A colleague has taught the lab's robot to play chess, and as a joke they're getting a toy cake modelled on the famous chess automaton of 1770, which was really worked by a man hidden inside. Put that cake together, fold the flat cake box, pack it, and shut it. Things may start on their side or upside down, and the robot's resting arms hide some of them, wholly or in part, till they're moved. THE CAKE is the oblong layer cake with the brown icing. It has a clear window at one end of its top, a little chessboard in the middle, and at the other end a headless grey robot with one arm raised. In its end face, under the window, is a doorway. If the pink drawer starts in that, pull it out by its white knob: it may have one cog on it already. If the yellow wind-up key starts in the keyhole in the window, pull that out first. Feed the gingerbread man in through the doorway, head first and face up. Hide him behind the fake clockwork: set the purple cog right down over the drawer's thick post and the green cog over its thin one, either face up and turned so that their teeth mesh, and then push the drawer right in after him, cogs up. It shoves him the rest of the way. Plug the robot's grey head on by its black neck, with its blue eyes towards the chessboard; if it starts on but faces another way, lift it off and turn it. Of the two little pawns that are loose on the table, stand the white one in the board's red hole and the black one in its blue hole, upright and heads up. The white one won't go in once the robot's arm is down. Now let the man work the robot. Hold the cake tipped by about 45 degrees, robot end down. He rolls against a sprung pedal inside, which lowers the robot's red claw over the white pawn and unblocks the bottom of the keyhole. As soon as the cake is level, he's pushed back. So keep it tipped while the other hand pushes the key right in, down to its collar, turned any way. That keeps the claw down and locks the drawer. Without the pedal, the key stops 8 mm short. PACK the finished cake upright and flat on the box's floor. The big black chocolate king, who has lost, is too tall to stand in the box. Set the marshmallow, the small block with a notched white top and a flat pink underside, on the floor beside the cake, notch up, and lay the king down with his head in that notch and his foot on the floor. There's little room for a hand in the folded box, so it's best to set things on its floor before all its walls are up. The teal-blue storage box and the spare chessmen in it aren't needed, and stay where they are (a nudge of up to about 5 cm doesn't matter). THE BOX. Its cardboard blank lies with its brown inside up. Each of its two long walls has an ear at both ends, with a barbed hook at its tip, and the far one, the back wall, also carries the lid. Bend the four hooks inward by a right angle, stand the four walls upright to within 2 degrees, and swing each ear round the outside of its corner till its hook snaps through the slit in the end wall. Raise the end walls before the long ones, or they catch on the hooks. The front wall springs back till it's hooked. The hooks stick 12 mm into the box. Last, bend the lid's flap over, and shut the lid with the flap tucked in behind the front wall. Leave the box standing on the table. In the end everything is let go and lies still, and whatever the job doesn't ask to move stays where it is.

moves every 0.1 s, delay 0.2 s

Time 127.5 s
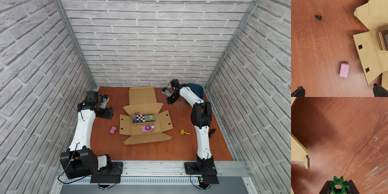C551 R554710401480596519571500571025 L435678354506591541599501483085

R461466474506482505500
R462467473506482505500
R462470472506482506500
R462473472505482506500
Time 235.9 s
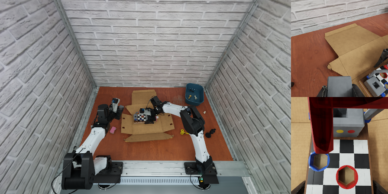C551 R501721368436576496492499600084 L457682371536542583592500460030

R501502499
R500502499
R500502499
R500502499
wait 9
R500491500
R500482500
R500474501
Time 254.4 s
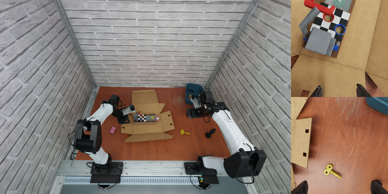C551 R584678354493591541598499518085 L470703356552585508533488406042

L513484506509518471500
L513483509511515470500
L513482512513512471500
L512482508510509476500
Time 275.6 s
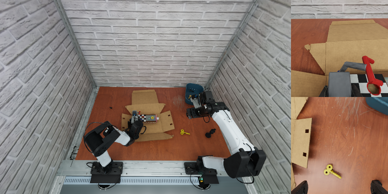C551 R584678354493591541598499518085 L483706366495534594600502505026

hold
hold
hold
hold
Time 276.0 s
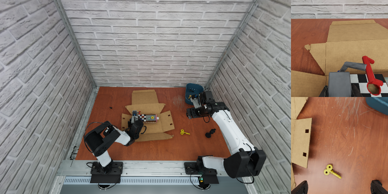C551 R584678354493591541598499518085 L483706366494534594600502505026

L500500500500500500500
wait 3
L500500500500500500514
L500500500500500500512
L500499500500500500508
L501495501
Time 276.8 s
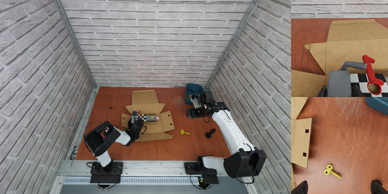C551 R584678354493591541598499518085 L483707366494535594600503505034

L501494501
L502493502502500498500
L502493502503500498500
L501493502503500498500
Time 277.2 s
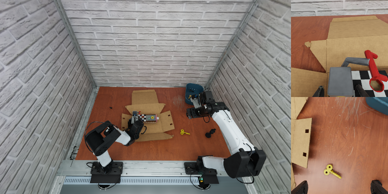C551 R584678354493591541598499518085 L482708366493536593600504505038

L501493502503500498500
L501493502503500498500
L502493501503500498500
L502493501503500498500
L501493501502500498500
L500493502502500498500
L500493502502500498500
L501493501502500498500
L502493501502500498500
L502493501502500498500
L501493501502500498500
L501493501502500498500
L501493502502500498500
L501493501502500498500
L501494501502500498500
L501493501502500498500
L501493501502500498500
L501494501502500498500
L501493501502500498500
L501493501502500498500
L501494501502500498500
L501494501502500498500
L501493501502500498500
R512507506502504500500 L501489495502500498500
R524514513503508499500 L502485489502500498500
R524515514503508499500 L501484488502500498500
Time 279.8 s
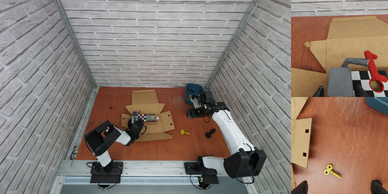C551 R584678355493591541598499517085 L482708366493536593600504506038

R525517518504509499500 L498483487503499498500
R527518521505509499500 L494488486
R533522524505511499500 L493490484
R526516519504509499500 L494492487
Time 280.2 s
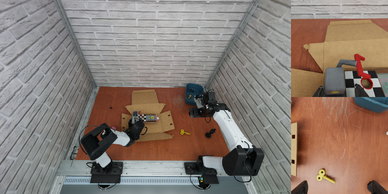C551 R592682358498590543600499508085 L484704363496534594600502504038

R525515521505509499491 L489491489499498501500
R527515522507510499491 L485492490496499501500
R533520524507512499487 L482489489495499501500
R528518519505511499491 L486493491496500501500
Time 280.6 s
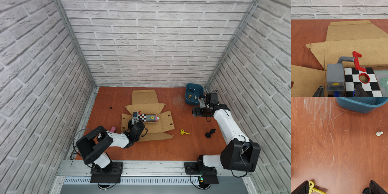C551 R601687363503589546600498497079 L484701360496535594600502504038

R527516521505511499482 L480496492492502502500
R529515523507512499483 L474497494488503502500
R535519524507514499490 L469492494486504502500
R529517518505511499500 L479493494488505502500
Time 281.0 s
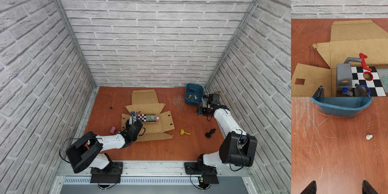C551 R609693368509587548599498486058 L479698359495539592600502504038

R528516519506511499484 L481494493486507503500
R530516521506512499491 L478495492483509503500
R535519523506514499492 L472490492482508503500
R535520521506514499487 L470485491481510502500
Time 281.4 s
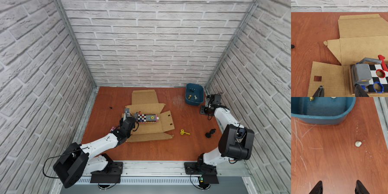C551 R618699374515585550597498475042 L470694359496550587600502504038

R533514522507513498491 L471487488479512503500
R527505521508511498495 L476493487480512503500
R522509519507508498495 L477493484479513502500
R518514517507507498495 L475492484479514501500
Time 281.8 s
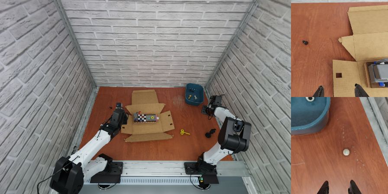C551 R628707378521585549593498463029 L457688359496563577600503502038

R514515514506505498500 L477491486481512501500
R510510509504504498500 L480492486482512501500
R507505504503503499500 L485495485482513500500
R505502502502503499500 L485494486484512500500
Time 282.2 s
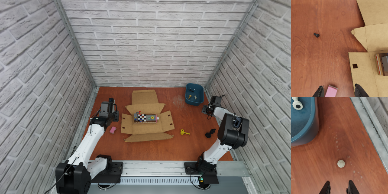C551 R632712382524583551591499459025 L446683358498576565600504498038

R504503501 L487493488487510500500
R504504500 L492494488489510500500
R503504500 L494494489491509499500
R503504500 L495494491493507499500
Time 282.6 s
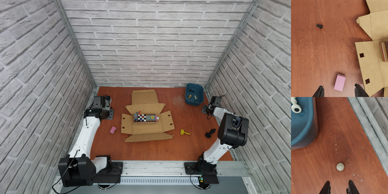C551 R632712383525582552591499458025 L439681357502585552600504491038

R503504500 L496494492495506499500
R503504500 L497494494496506499500
R503504500 L496494495496505499500
R502504499 L496493496496505499500
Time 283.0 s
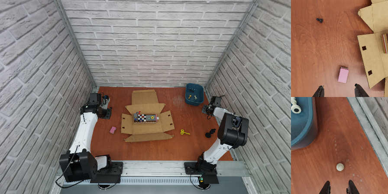C551 R633712383525582552591499457025 L436680355504589545599503487038

R502504499 L498494496497504499500
R501503499 L501495496499504499500
R501502499 L503497496500503499500
R501502499 L503497497500503499500
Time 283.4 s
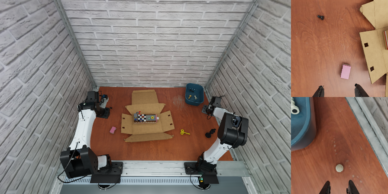C551 R633712383526581552590499457025 L434679355504591541599502485038

R501502498 L503496498
R500502498 L502496498
R500502498 L502496499
R500502498 L502495499
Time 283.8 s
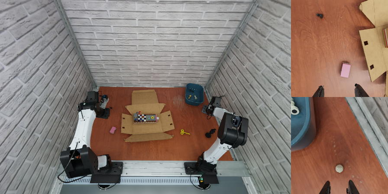C551 R633712383526581552590499456025 L434679354504591540599502484038

R500501499 L502495499
L502495499
L502495499
L502495500
L502495500
L502496500
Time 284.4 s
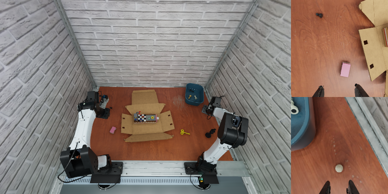C551 R633712383526581552590499456025 L434679354505592540599502484038

L502496499
L502497499
L502497499
L502497499
L502497499
L502497499
L502497499
L501497499
L500497499
L500497500
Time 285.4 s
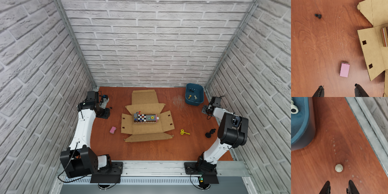C551 R633712383526581552590499456025 L434679354506591540598501483038

L500497500
L500497500
R502510503 L500497500
R505527510 L500497500
R506535513 L500497500
R505526510 L500497500
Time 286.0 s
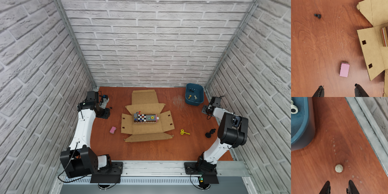C551 R633714383526581552590499456025 L434679354506591540598501482038

R503507508503499499500 L500497500
R503492509505499498500
R502490508505499498500
R501492505503499499500
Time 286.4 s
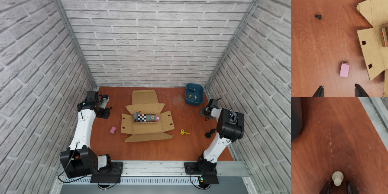C551 R634724385526583550590499456025 L434678354506591541598501482038

R501493504
R500493504
R500493504
R500493504
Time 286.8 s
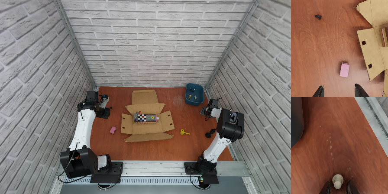C551 R635723385526582550590499456025 L434678354506591541598501482038

R500493504
R500493504
R500493504
R500493504
R500493504
R500493504
R500494503
R501494503
R501494503
R501494503
R501494503
R501494503
R501494503
R501494503
R501494503
R501496502
R500497502
R500498501501500500495
R500499501501500500495
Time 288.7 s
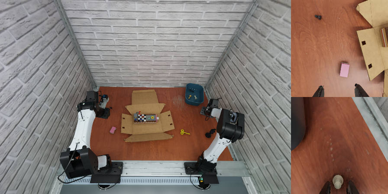C551 R635722385526582551590499456025 L434678354506591541598501482038

R500499501501500500495
R500500500500500500495
R500500500500500500495
R500500500500500500495
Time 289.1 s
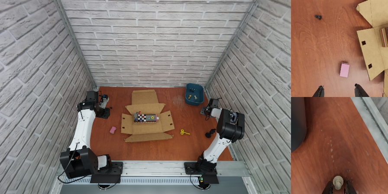C551 R635722386527581552590499456019 L434678354506591541598501482038

R500501500500500500495
R500500500500500500495
R500501500500500500495
R500501499500500500495
